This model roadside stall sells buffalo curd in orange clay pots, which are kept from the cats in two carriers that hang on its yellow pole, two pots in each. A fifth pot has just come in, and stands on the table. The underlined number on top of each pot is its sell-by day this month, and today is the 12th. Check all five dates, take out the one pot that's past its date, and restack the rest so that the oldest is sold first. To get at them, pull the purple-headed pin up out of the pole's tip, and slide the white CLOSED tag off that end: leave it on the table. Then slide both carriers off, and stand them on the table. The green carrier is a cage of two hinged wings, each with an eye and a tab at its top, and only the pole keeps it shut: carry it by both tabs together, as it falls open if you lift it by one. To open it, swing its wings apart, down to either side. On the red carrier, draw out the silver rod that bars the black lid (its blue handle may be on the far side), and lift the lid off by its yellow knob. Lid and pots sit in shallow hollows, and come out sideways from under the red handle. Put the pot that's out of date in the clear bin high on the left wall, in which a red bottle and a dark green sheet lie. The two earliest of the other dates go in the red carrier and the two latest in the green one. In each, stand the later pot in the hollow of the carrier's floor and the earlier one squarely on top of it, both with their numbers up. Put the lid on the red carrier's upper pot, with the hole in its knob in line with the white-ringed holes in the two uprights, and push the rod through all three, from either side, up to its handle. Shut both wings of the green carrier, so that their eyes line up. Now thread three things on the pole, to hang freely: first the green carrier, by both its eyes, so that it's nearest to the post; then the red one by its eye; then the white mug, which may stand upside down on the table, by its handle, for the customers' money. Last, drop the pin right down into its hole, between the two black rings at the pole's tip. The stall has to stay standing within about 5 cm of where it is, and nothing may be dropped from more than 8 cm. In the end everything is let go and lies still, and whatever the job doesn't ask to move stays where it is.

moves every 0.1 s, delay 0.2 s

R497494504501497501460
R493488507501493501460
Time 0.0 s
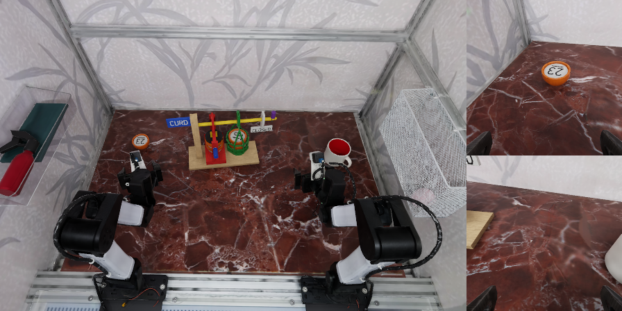C555 R567717384483538591598496520096 L414715383463530588593511536096

R486475514503486502460
R481462521505481503479
R476452524507477504488
R472450523507473505500
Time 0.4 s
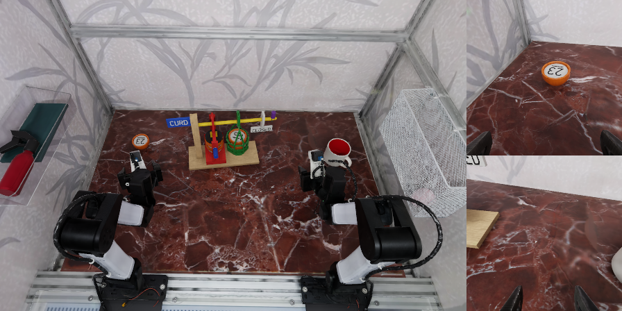C555 R565714387475538589596498528037 L414715383463530588593511536096

R470451520506471505500
R469454518505470505500
R469459517503469504500
R469466515501469504500
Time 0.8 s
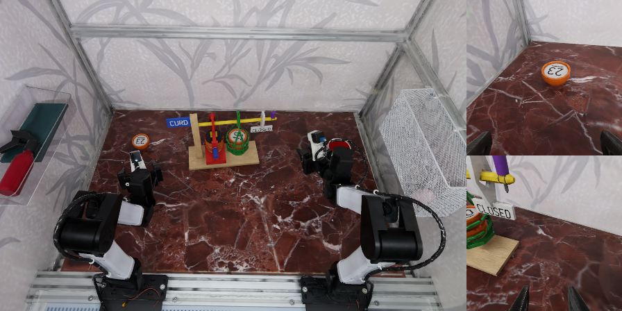C555 R558697397453528584587498549036 L414715383463530588593511536096

R470468514501470504500
R471467513501470505500
R474470510501473504500
R477473508500475504500
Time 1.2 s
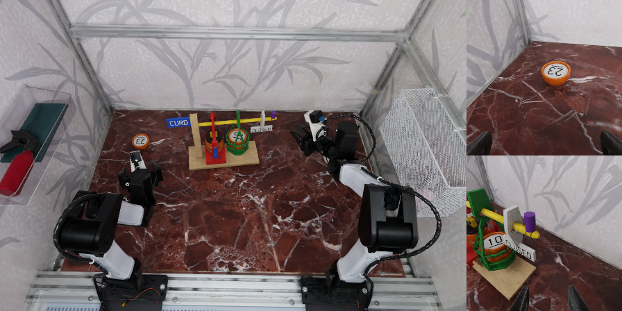C555 R550684405432522570571499570036 L414715383463530588593511536096

R485486500499482503500
R490496496498488502500
R495503493497493501500
R497503496498495501500
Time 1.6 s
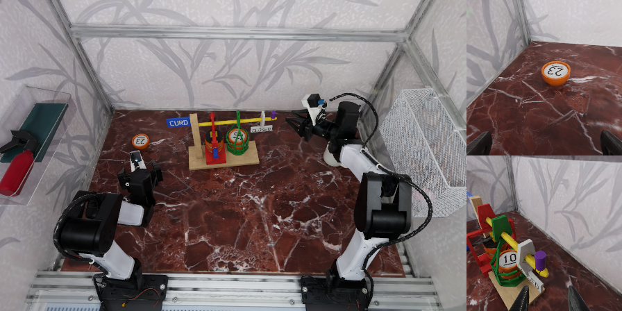C555 R546676408420518557558499581036 L414715383463530588593511536096

R498501498499496501500
R498500499500497501500
hold
R500498501
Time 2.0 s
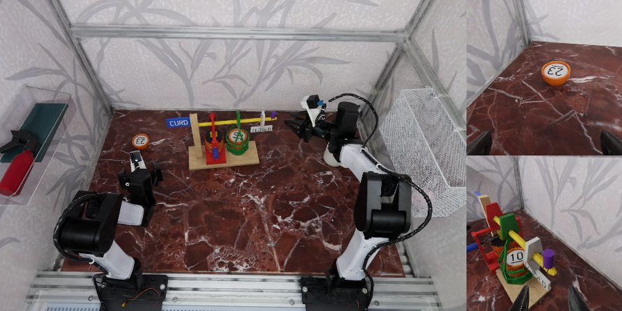C555 R545678407418519554555501583036 L414715383463530588593511536096

R500497501
R501498501
hold
hold
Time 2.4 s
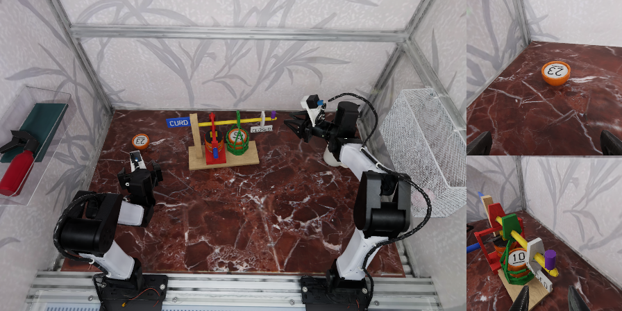C555 R545677407417518553554501584036 L414715383463530588593511536096

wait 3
R494502505
R489504509
R481505514
R477505516
R475503515
R480501513
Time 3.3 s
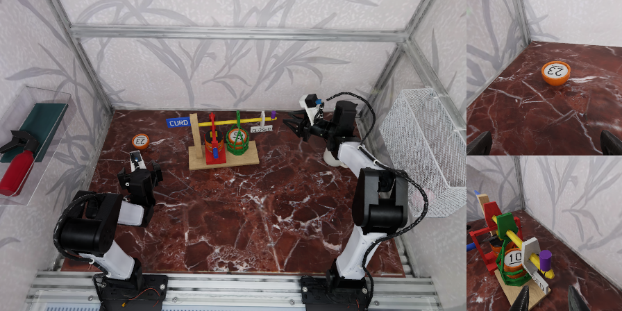C555 R542679410417519553554501584036 L414715383463530588593511536096

R485500512
R488500510
R489499509
R490501507
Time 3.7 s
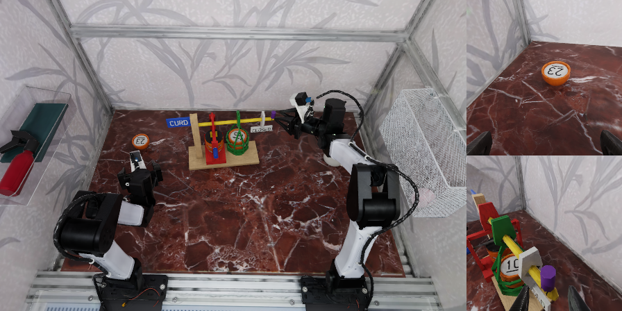C555 R537681413417519553554501584036 L414715383463530588593511536096

R491503507
R491504506
R492504505
R493501504
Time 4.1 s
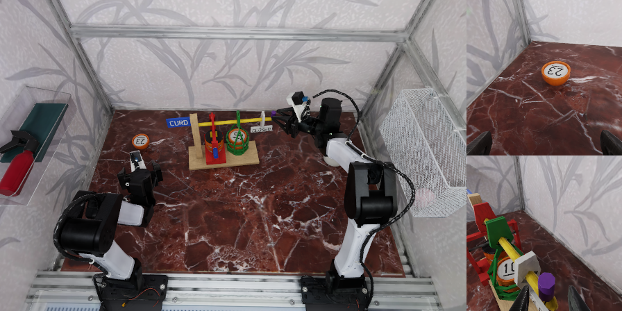C555 R535682415417519553554501584036 L414715383463530588593511536096

R494499503
R495498503
R495498502
R495498502
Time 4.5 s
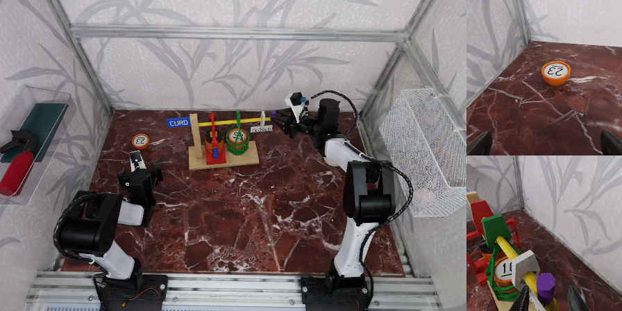C555 R535683415417519553554501584036 L414715383463530588593511536096

R495498502
R496499502
R498499502
hold
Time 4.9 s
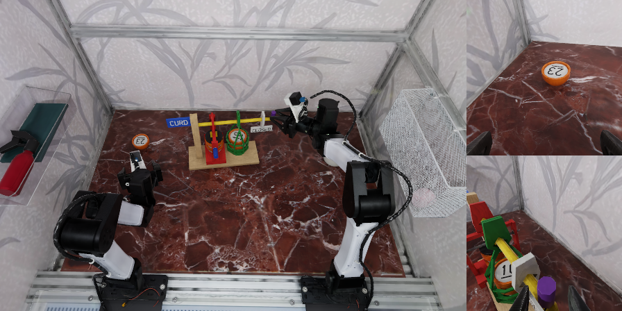C555 R534682416418519554555501584036 L414715383463530588593511536096

hold
hold
hold
hold
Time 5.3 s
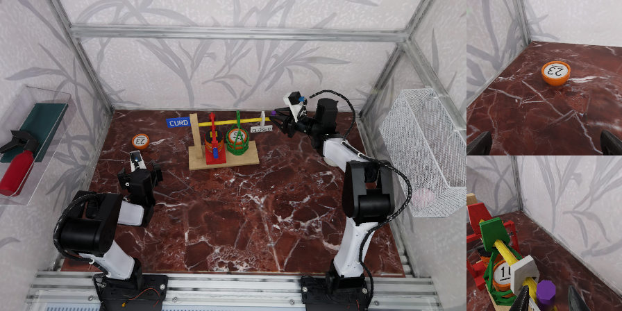C555 R534682416418518554555501583036 L414715383463530588593511536096

R500500499500500500471
R500500499500500500471
R500500499500500500485
R500500500500500500494
R500500500500500500494
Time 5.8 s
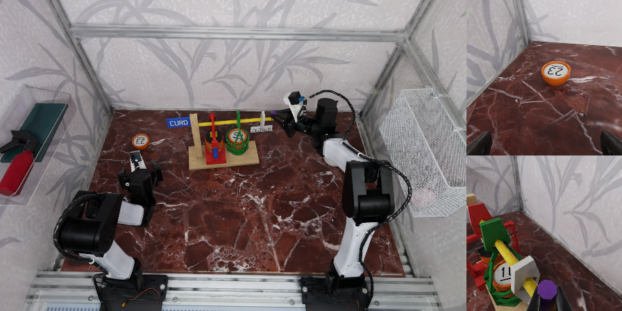C555 R533682416418518554555501583014 L414715383463530588593511536096

R500500500500500500494
R500491499502500500490
R500482498504500500490
R500471498503500500490
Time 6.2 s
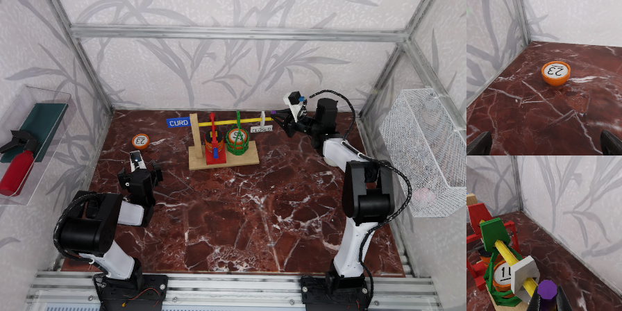C555 R533682416418518554555501583014 L414715383463530588593511536096

R501460498
R502451498501500499490
R503442497502500499490
R511452491501501494490
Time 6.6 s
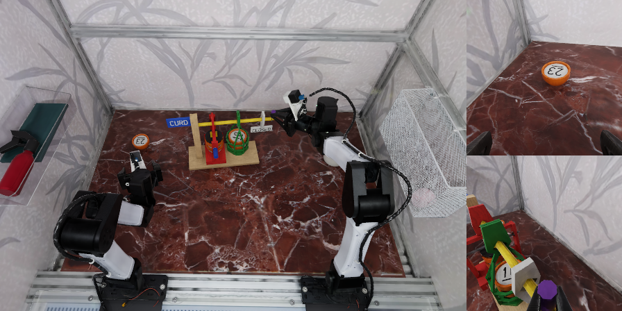C555 R533681416418522553555505583014 L414715383463530588593511536096

R520468485500501490490
R528491477495501485490
R535513474489502482490
R530519477489502484490
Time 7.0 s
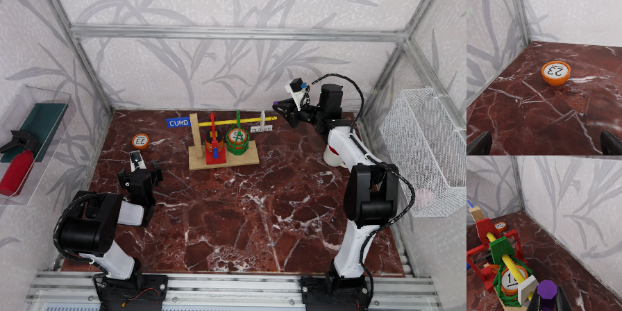C555 R536671415419527553555502583014 L414715383463530588593511536096

R529522474488501483490
R530520471487501482490
R525511474491500485490
R529513473490501484490
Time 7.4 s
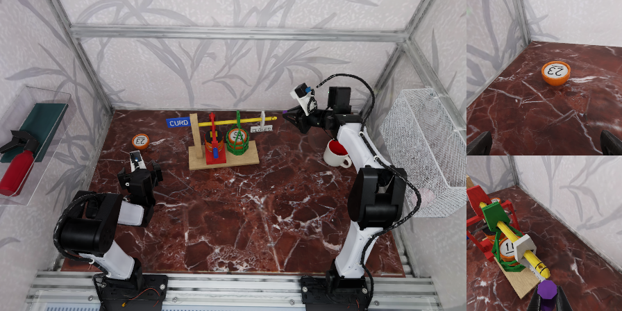C555 R544680411427546550558504581014 L414715383463530588593511536096

R531517471488500483490
R525511474490500486490
R528514474489500484490
R531521471486500483490
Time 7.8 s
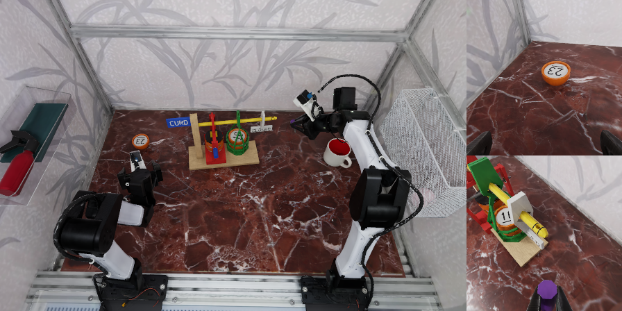C555 R552685406436562545560504580014 L414715383463530588593511536096

R526517474488500486490
R529522474486501485490
R531528472484501483490
R525523476486500486490
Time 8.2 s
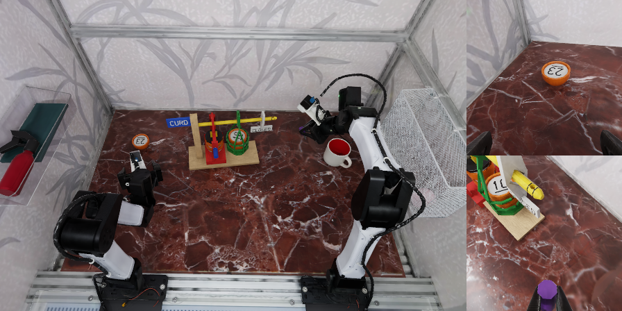C555 R560690401446574540562502579014 L414715383463530588593511536096

R528526474485500485490
R531528472483501484490
R527524475485501487490
R530526474484501485490
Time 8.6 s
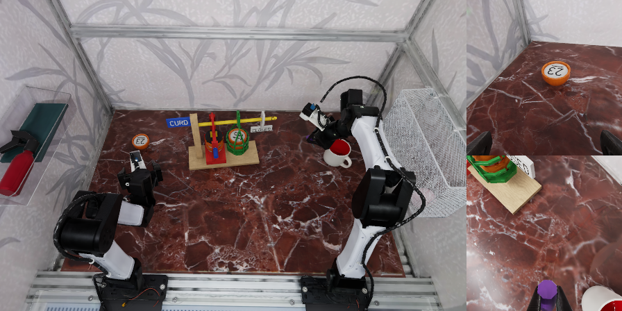C555 R567696396459586532563501577014 L414715383463530588593511536096

R532527472484501484490
R527522474486500486490
R529526472485501486490
R530532470483501486490
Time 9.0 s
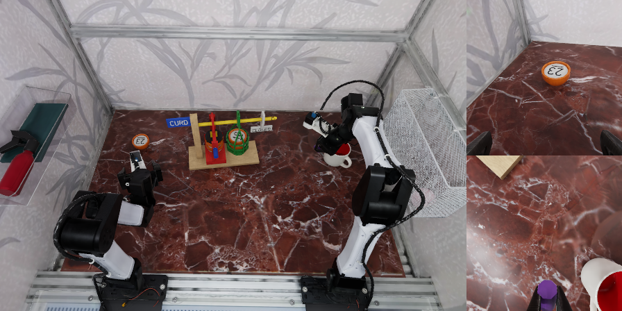C555 R575702391473594523565500576014 L414715383463530588593511536096

R528534469483501487490
R528540468481501487490
R528541467481501486490
R528540468482501486490
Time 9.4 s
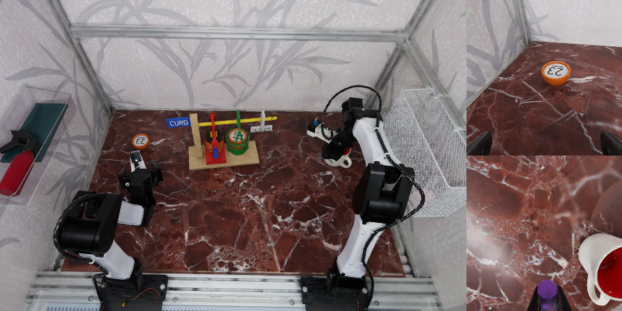C555 R583710387487598514567499574014 L414715383463530588593511536096

R529541468482501486490
R530540470484501486490
R528537472485501487490
R524533474486501489490
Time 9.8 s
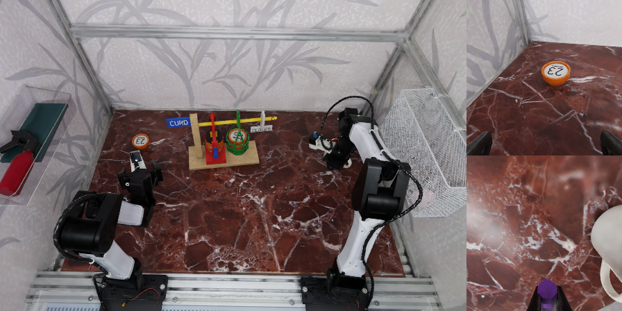C555 R591721382501600501568498573014 L414715383463530588593511536096

R519528477488500491490
R515524479489500493490
R511519480490500495490
R508517481492500497490
